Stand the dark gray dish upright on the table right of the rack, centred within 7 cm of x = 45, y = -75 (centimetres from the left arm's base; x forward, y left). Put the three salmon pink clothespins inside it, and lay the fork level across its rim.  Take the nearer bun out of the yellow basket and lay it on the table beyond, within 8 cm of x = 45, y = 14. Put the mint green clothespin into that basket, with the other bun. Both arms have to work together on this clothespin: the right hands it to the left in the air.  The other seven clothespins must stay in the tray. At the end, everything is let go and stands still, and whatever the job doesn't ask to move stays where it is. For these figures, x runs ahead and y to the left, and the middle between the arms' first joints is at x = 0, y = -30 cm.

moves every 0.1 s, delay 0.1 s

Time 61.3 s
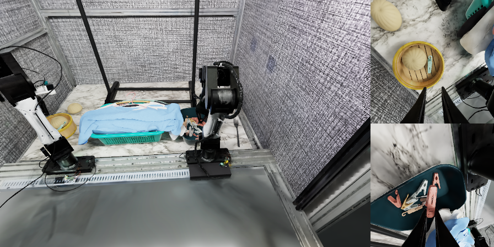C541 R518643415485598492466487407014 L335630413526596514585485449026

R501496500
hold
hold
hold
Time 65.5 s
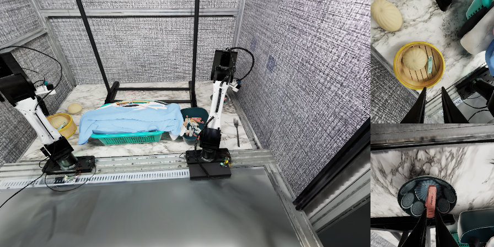C541 R551650481493600500500500400014 L335630413525596514585485449026

R500519502
R500517503
R499515502
R499515501
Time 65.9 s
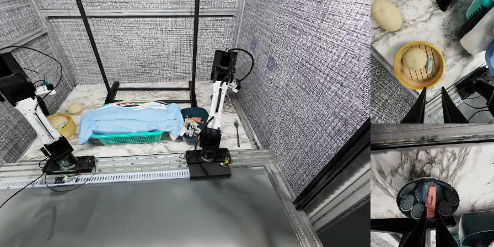C541 R551651481493600501500501400014 L335630413525596514585485449026

R499515501
R499513501
R499508501
R499503501
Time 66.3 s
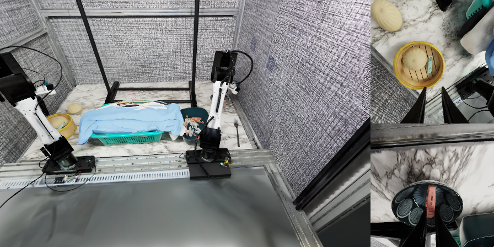C541 R551655481492600499500499400014 L335630413525596514585485449026

hold
hold
hold
hold
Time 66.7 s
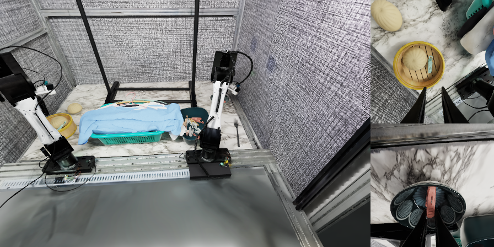C541 R551656481492600500500500400014 L335630413525596514585485449026

R499498500501499500514
R499498500501499500511
R500498500501500500509
R500496501
R500496502
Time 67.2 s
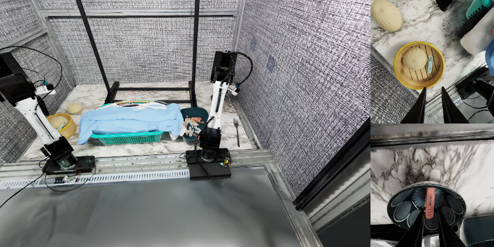C541 R551656481492600499500499400025 L335630413525596514585485449026

R500496501
R500481501
R501466501
R496459491500501499500
R491459480499502499500
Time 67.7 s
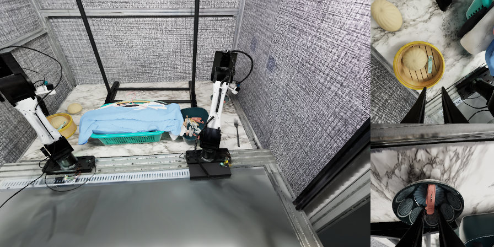C541 R551651482492600501500501400025 L335630413525596514585485449026

R484472462497503499500
R482484454496505498500
R481493457496505498500
R482496465498505497511
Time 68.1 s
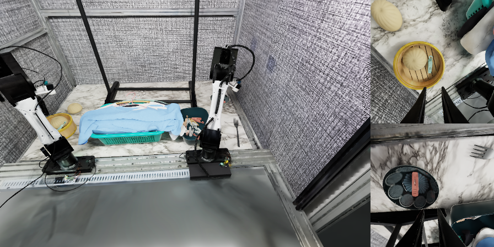C541 R545644467492600497497496400027 L335630413525596514585485449026

R484497468499506496511
R484497466499506495507
R484496465500506495500
R484495465500507495500
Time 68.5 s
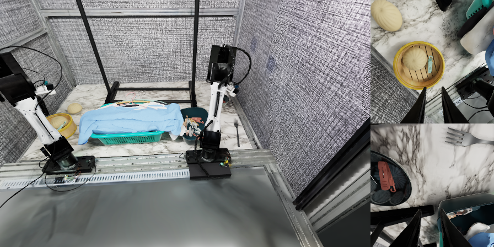C541 R540644456493600494494494400035 L335630413525596514585485449026

R484496464500507495500
R490497476500506496500
R489498474499506496500
R488499471498506496500
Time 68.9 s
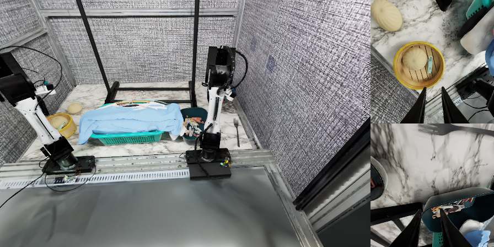C541 R535643446495600495490494401035 L335630413525596514585485449026

R484500461497506496500
R489498471498505496500
R489498471498506496500
R488499467497506496500
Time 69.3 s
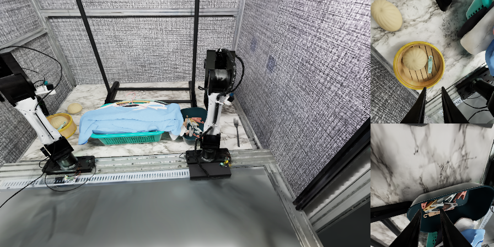C541 R530643434497600494486493401035 L335630413525596514585485449026

R484500458496507496500
R489498467497506496500
R489499466496507496500
R489501462494507496500
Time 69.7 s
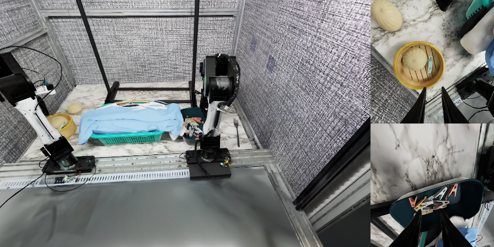C541 R525643426498600494483494402035 L335630413525596514585485449026

R485503454493507496500
R490500464494507496500
R493509468495507496500
R496517472495507496500
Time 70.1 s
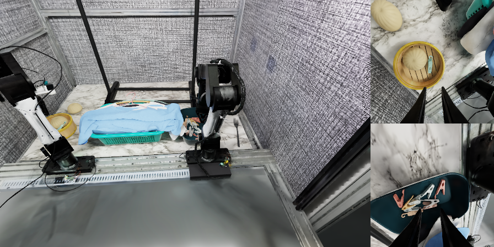C541 R520644416499600492480492402035 L335630413525596514585485449026

R496523472495505497500
R497518481498505497500
R498515491500504498500
R499514496500503498500
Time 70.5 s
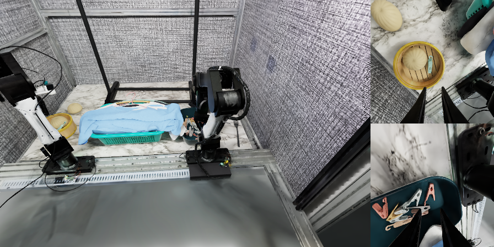C541 R519651407501599488477488403035 L335630413525596514585485449026

R501514498500503498500
R501512499
R501511499
R501510499
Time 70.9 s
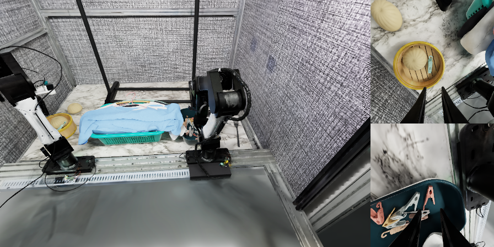C541 R519654407501599489475489404035 L335630413525596514585485449026

R501511498
R501511497
R501508497
R501505498
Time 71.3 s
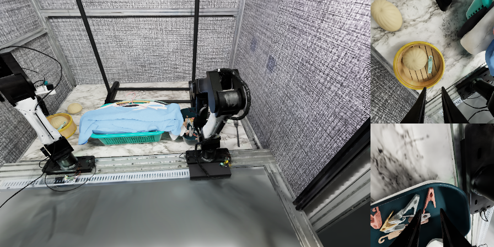C541 R519657407501599489475490404035 L335630413525596514585485449026

R501502498
R501502497
R501502496497501499500
R501502496497501499500
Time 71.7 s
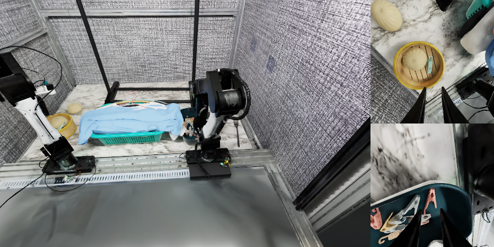C541 R519657407501599490475490404035 L335630413525596514585485449026

R501501496
R501500497
R501500498
R501500498
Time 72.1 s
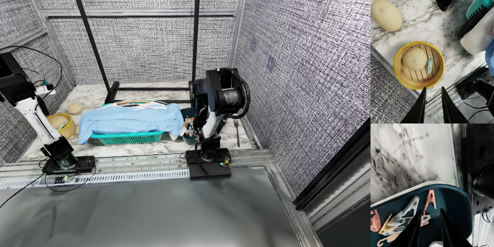C541 R519657407501599488474489404035 L335630413525596514585485449026

R501500498
R501499498
R501499498
hold
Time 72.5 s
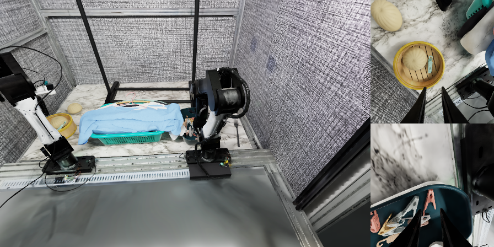C541 R519657407501599487474488404035 L335630413525596514585485449026

hold
hold
hold
hold
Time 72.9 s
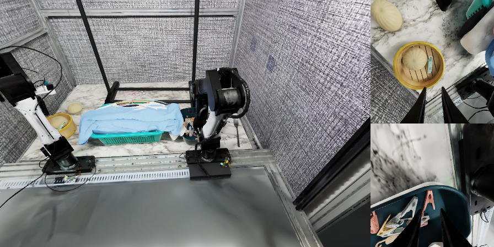C541 R519657406502599487474488404035 L335630413525596514585485449026

R500504500
R499509499
R499512499
R499513502
R499512504
R499512505503500501500
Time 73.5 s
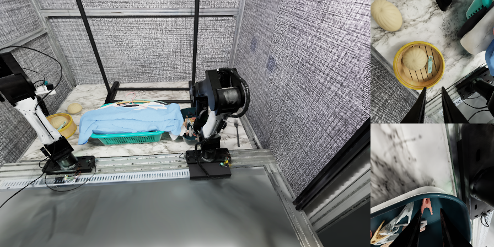C541 R520661404502599485474486404035 L335630413525596514585485449026

R499511505503500501500
R498511505503500501500
R498511506503500501500
R498513505
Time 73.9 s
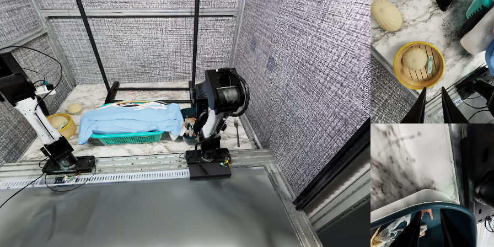C541 R520663404502599486474487404035 L335630413525596514585485449026

R498512504
R498511503
R497510503
R497510503
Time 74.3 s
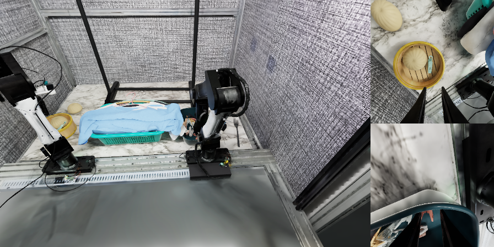C541 R520663405503599487474488404035 L335630413525596514585485449026

R497510503
R496510502
R496508499
R496502503
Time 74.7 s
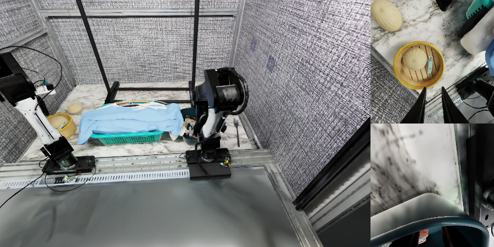C541 R520666404503599485474486404035 L335630413525596514585485449026

R496499506503500502500
R497499506503500502500
R498499505
R499499503
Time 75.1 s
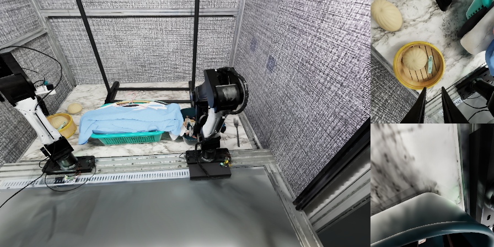C541 R519666405501599488474488404035 L335630413525596514585485449026

hold
R501499499
R501499498
R502499498
R502499498
R501499498
R501499498
R501499498
R501499499
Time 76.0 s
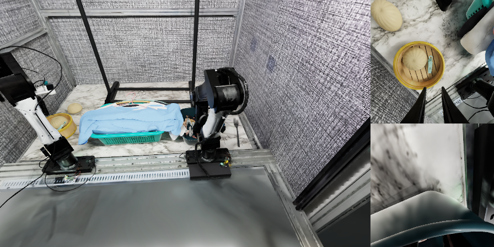C541 R519666405501599488474489404035 L335630413525596514585485449026

hold
hold
R501500501500500499464
R501500501500500499464
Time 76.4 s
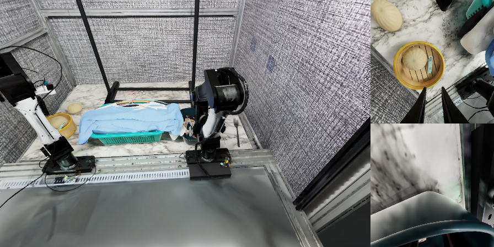C541 R519666405501599487475488404016 L335630413525596514585485449026

R501500501500500500484
R500500500500500500488
R500500500500500500488
R500500500500500500488
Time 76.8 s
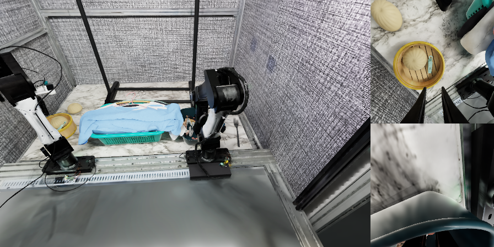C541 R519666405501599487475488404013 L335630413525596514585485449026

R500500501
R500500501
R502491501
R504482502
R503465504
R503453503
R502450500
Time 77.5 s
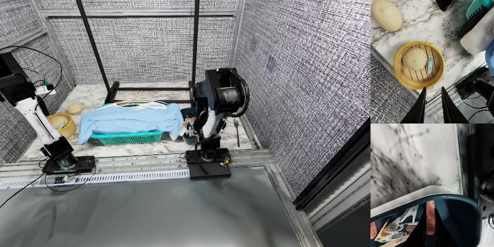C541 R519657409501600491474492404013 L335630413525596514585485449026

R503453495496500499490
R503471489494500499490
R503486488494500499490
R503496488495500499490
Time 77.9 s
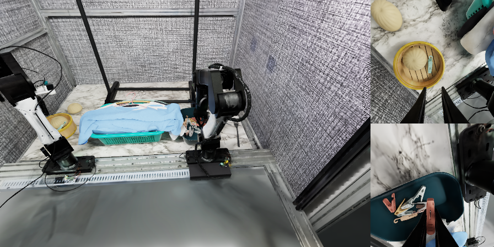C541 R519645410501599490475491404013 L335630413525596514585485449026

R503499492
R502499496
R502499498
hold
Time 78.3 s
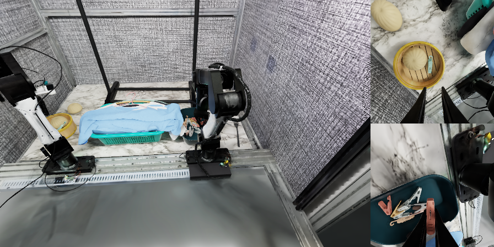C541 R519645408502599487474488404013 L335630413525596514585485449026

hold
hold
hold
hold
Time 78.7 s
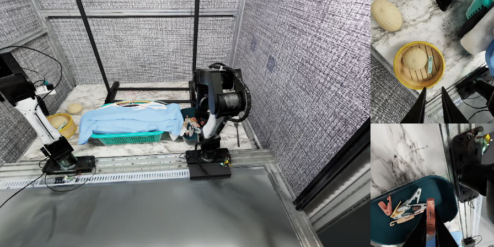C541 R520645408502599487475488404013 L335630413525596514585485449026

hold
R506500514501498500490
R512499527501496499490
R511499527502496499490
R512499534504494499490
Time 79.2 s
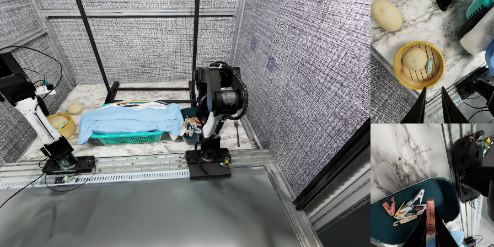C541 R523644413503599486475487404013 L335630413525596514585485449026

R514500538505493499490
R518499545505493498490
R519500549504492498490
R519500548505491498490
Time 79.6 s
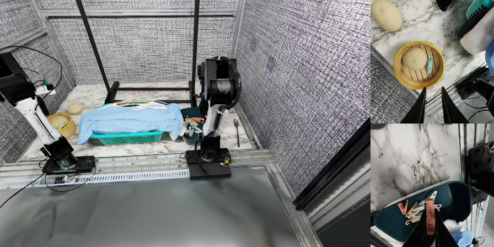C541 R527644423504599488479489403013 L335630413525596514585485449026

R519500547505491498490
R519501547505491497490
R520501547504492497490
R520502547504492497490
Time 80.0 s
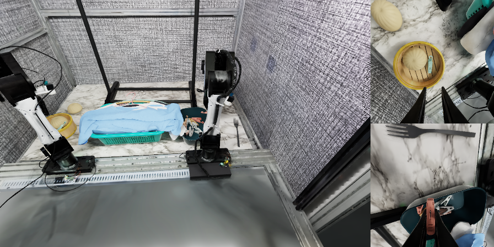C541 R533643436506599491486492401013 L335630413525596514585485449026

R520502547504492497490
R520502547504492497490
R520502547504492497490
R520503547504492497490
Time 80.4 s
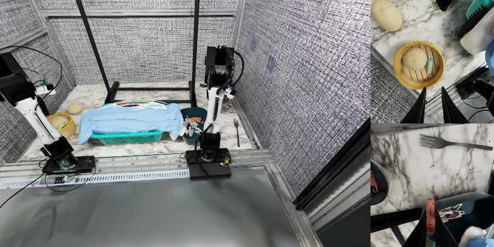C541 R540643450509599494492494400013 L335630413525596514585485449026

R520504546504492497490
R520504545503493497490
R520504546503493498490
R521504545503493498490
